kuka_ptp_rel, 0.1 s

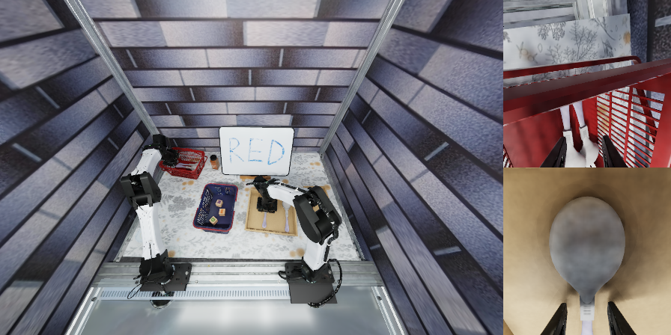R joints 31 107 66 -48 0 39, 277 -139 20, 0 0 -100, -15 -99 0, 40. L joints 13 145 136 -50 7 -67, 599 424 83, 50 0 -86, 85 -21 49, 35. Camera -50 -58 799, 63 0 -77, -1 -100 0

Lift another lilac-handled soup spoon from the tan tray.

R: GRIP(39.7)
L: PTP_REL {A1 0.01, A2 -0.10, A3 -0.31, A4 0.28, A5 0.01, A6 0.01}
L: GRIP(35.7)
